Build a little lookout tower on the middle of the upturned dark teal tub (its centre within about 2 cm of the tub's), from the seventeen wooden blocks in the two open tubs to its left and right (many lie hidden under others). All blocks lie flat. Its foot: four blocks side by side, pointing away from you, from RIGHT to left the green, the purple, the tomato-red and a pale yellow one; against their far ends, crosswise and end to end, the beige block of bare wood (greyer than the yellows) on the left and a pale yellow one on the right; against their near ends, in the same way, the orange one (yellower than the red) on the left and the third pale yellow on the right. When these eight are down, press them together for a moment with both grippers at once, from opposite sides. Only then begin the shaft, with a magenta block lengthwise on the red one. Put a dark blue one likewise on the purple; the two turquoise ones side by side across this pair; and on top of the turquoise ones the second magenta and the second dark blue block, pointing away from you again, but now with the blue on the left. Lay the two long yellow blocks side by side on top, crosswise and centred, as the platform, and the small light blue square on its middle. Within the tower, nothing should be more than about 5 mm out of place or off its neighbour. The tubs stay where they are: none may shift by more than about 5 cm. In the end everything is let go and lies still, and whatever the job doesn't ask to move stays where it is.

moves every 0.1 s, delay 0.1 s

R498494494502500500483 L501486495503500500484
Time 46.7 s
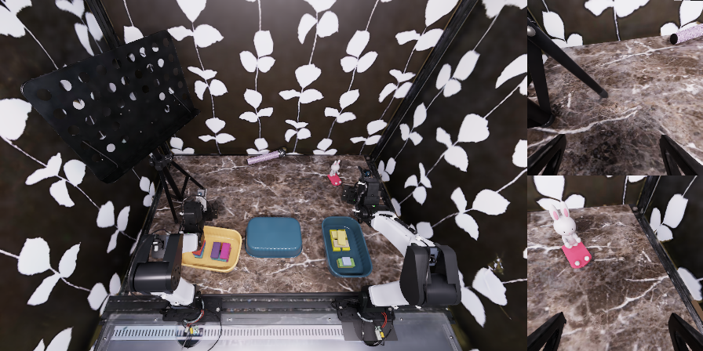C552 R607692379533559574594488468094 L437709376495543590599514499094

R496489487503500500483 L502471491506501500484
R490487471500498502491 L506463477500511502491
R484485458497496504500 L510463465492521504500
R476494442488493507500 L514484452476536508500
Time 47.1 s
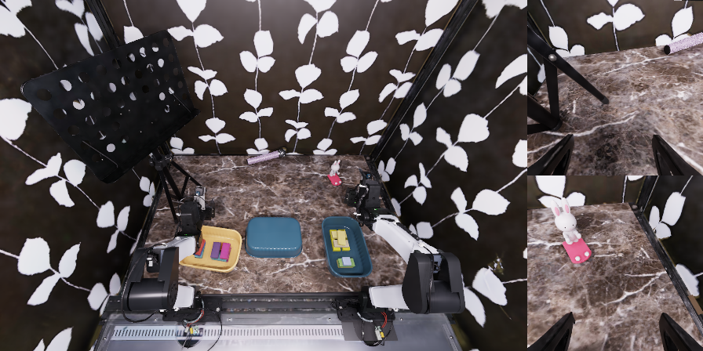C552 R606690375532559575594488469078 L437699373498539592599515496078

R471508430478490510500 L520505445463548511500
R468523421467487512500 L527521437457557516500
R467533414461485513500 L534529426456562518500
R467530415461486513500 L536530417459565521500
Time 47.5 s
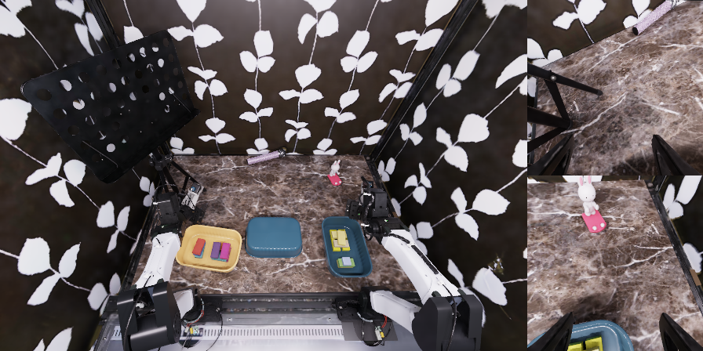C552 R599689357519572567598492481078 L437691364521560577587525457078

R467522417465487512500 L533525414463565523500
R472515429473490509500 L529518413471563525500
R478511440479493507500 L524512413477560527500
R485507456485496505500 L519509421483551525500
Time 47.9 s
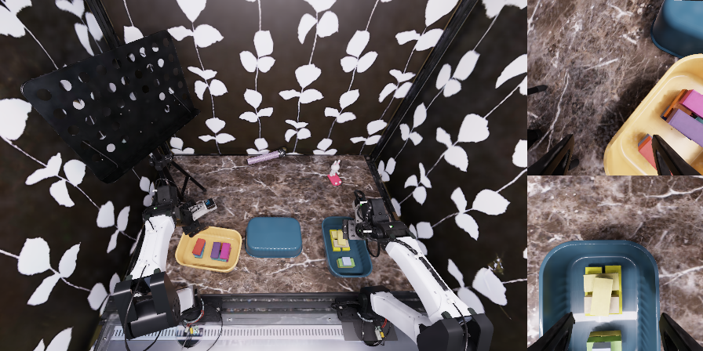C552 R589696336503591542600498496078 L444696345534587536540521411078

R490507468488499503500 L511504432488541522500
R495506479492500502500 L504502449491527515500
R497504486494501501500 L501505461491517510500
R499502490496501501500 L500508472491509506500
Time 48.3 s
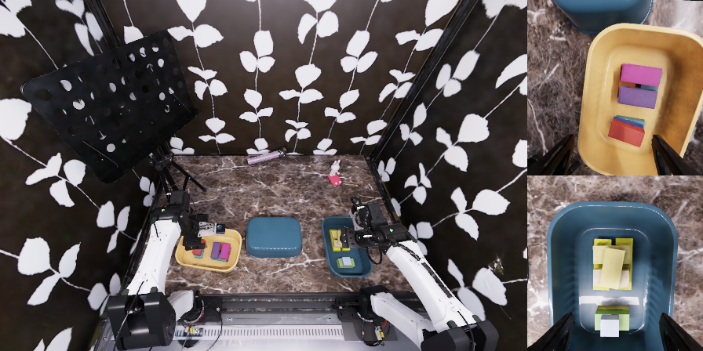C552 R587698328500594534600500499078 L449696329525595517498518402078

R499501492497501501500 L500507479492505503500
R499501493 L500505483494503501500
R499501494 L501503486495502501500
R499500495 L501503486495502500500
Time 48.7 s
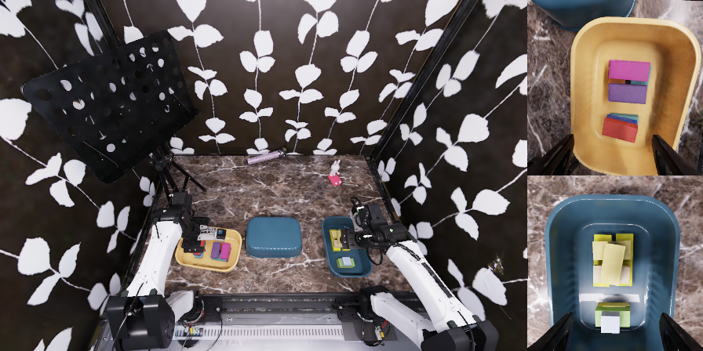C552 R586698327500595532600501499078 L448697327522596514492516402078

R499500496 L502503487495501500500
R499500498 L502503488496501500500
L502501492
L501500496
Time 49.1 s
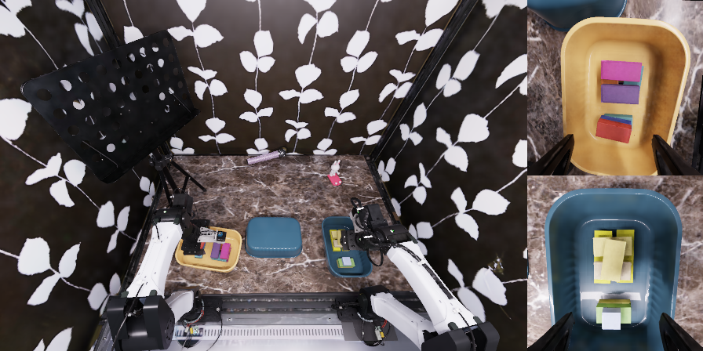C552 R586698326499595531600501498078 L448698324522597511491513401078

hold
hold
hold
hold
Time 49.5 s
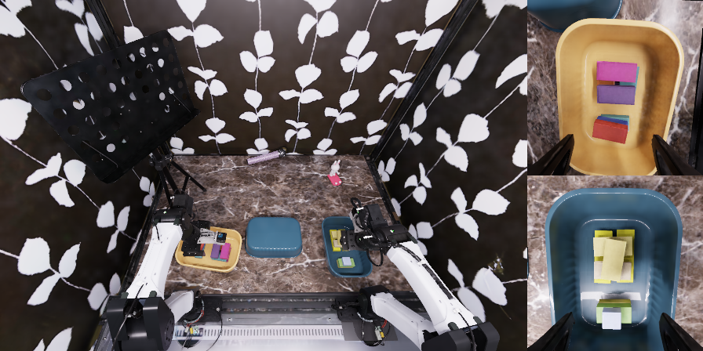C552 R586698326499595531600501498078 L449698323522597509491512401078

R500504496501500500468 L503505501
R499508492502500500468 L505509502502500499500
R497519480504500501482 L512522503503500498500
R495525474507500502500 L518530505505498497500
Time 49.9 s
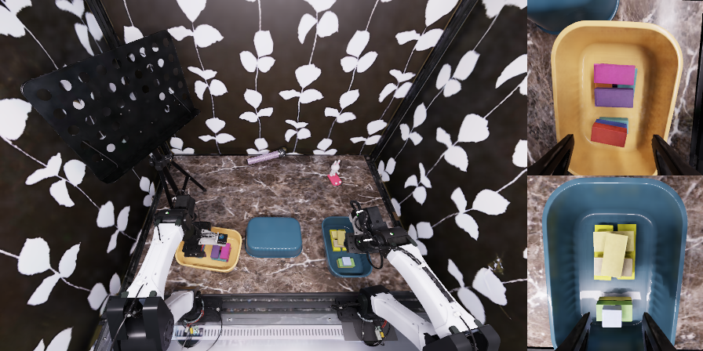C552 R586701323499595530600501499047 L450700322522597508489511401078

R495530475502500502500 L518534507501498498500
R497529482497501500500 L514532511497497500500
R499526494492503498500 L508526514495496501500
R500525500491502496500 L503524512493496502500
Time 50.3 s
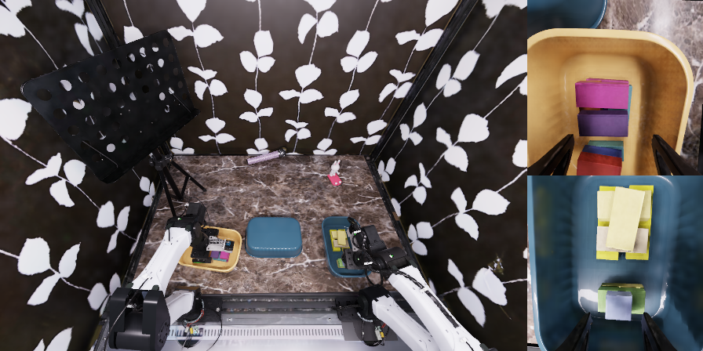C552 R584710314496595530600504501047 L455711321523597504488507401078

R501517505494502497500 L500517508495496502500
R501511506497502498500 L499512505497497502500
R502505507 L500506505
R502502506 L500504503
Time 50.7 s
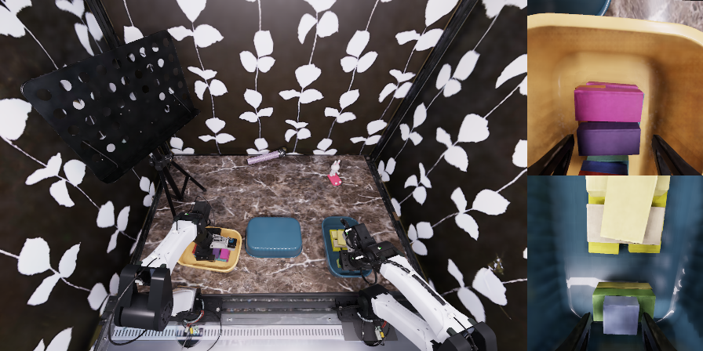C552 R583716313499598520600501500047 L455716323521598499489501401078

R502501505 L500504502
R502501503 L500504502
R503501502 L500503501
R503501502 L500504501
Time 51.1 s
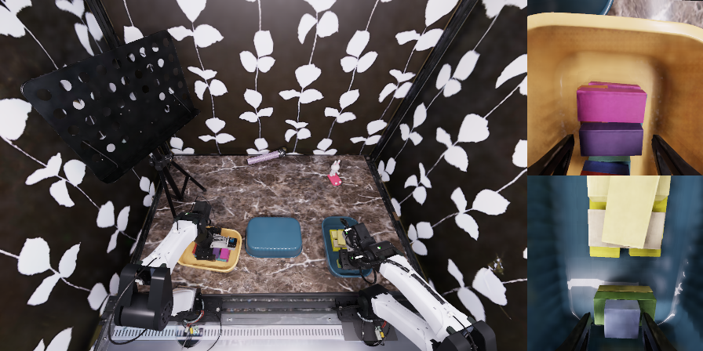C552 R583716313499598520600501500047 L455716324521598499490501401078

R503501502 L500503501
R502501502 L500502501
R502500501
hold
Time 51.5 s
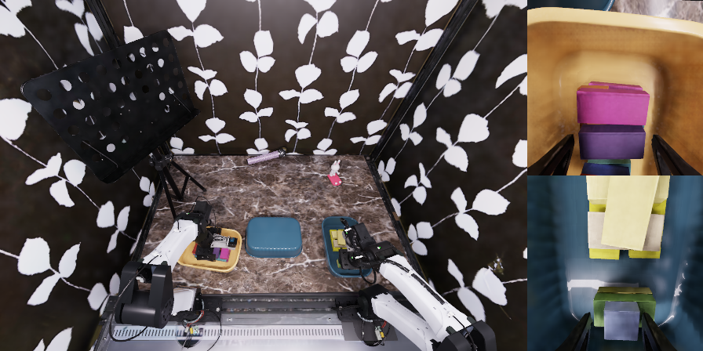C552 R583716314499598521600501500047 L455717324520598499491500400078

hold
hold
hold
hold
R500500500500500500475 L500500499499500500475
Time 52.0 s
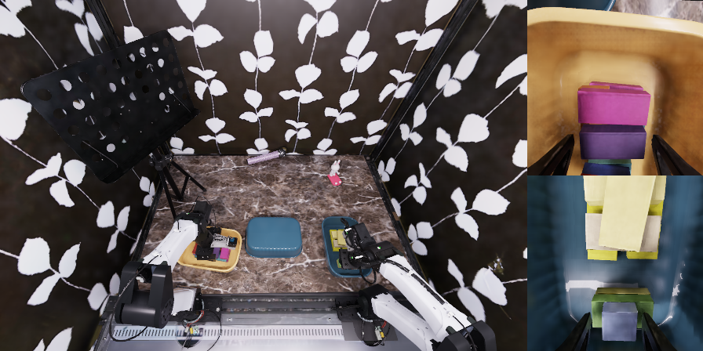C552 R584716314500598522600501499047 L455717324520598499491501400078

R500500500500500499475 L500500499499500500475
R500500500500500499486 L500500499499500500487
R500500500500500500492 L500500499500500500493
R500493500500500500492 L500492500500500500493
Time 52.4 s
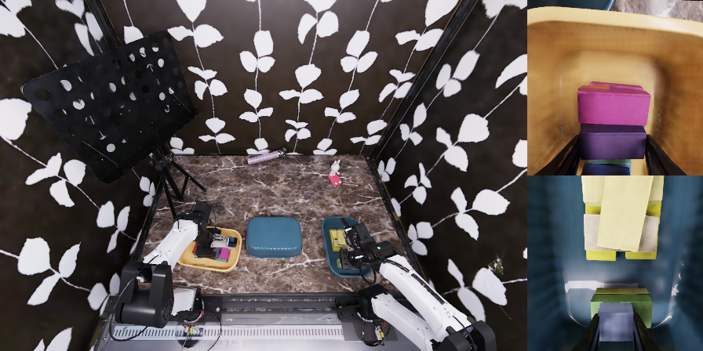C552 R584716314500598522600500499029 L455717324520598499491500400062

R500487500500499500492 L500485500501500500493
R499469500 L500467500
R499453501 L500451502
R495448511501497500490 L510446504
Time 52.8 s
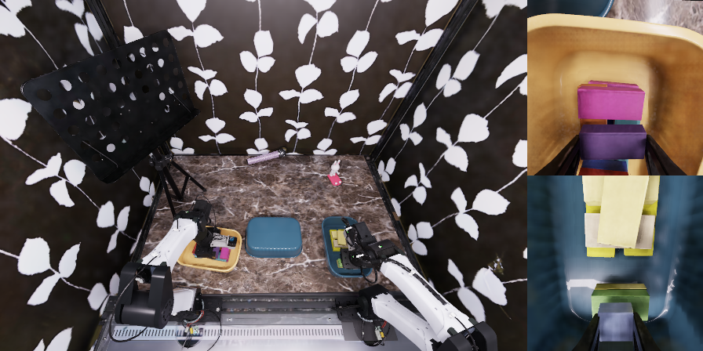C552 R584712314500598521600500499029 L455713324520598498491500400062

R493455516500495500490 L519451501501499499490
R486475530499493499490 L537471501499497499490
R481491543499492499490 L550486505499495498490
R474498560502489500490 L564496513499492498490
